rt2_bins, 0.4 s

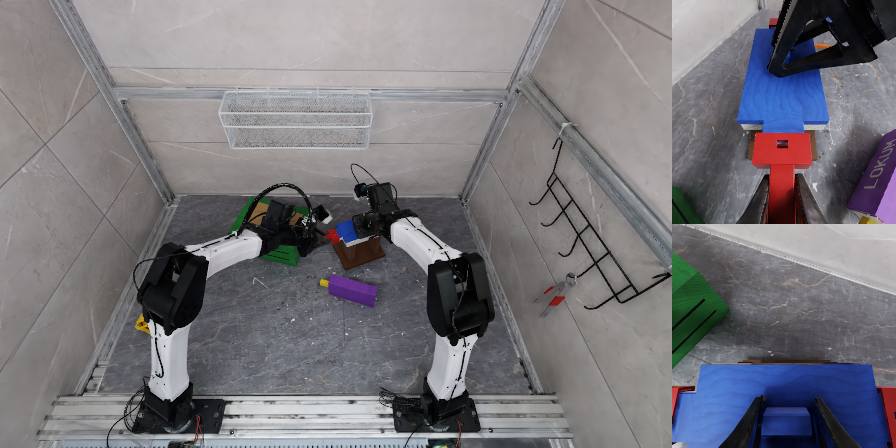R 489 -147 147, 62 26 -74, 39 -92 0, 33. L 442 -34 127, 32 -78 -54, -92 -38 0, 15. Camera -138 -54 877, 65 -1 -76, -1 -100 1

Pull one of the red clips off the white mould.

0 128 128 128 127 127 128 164 128 128 128 128 128 126 232
